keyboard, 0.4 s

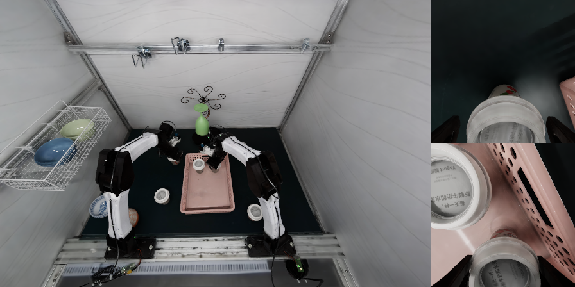R -6 718 460, -21 97 12, 51 1 86, 71. L -259 728 518, 9 97 21, 92 0 -39, 94. Camera 794, 0 76 65, 100 0 0

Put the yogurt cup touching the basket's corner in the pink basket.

R> a1 f2 x4 L> r2 w1
